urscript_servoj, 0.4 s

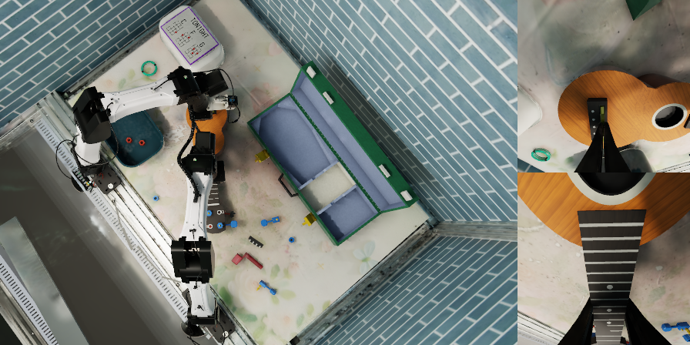R joints 50 129 107 -68 0 -7, 280 26 54, 0 1 -100, 83 -56 -1, 36. L joints -14 119 98 -65 1 20, 397 198 80, 6 -4 -100, -57 -82 0, 4. Camera 307 -181 1269, 8 10 -99, 77 -64 0
servoj([0.8698, 2.2430, 1.8710, -1.1900, 0.0061, -0.1137]) # right
rq_move(157) # right
servoj([-0.2474, 2.0714, 1.7044, -1.1306, 0.0217, 0.3513]) # left
rq_move(244) # left

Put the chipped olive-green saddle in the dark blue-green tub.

servoj([0.8698, 2.2429, 1.8710, -1.1899, 0.0069, -0.1164]) # right
rq_move(255) # right
servoj([-0.2466, 2.0675, 1.8086, -1.2409, 0.0213, 0.3546]) # left
rq_move(255) # left
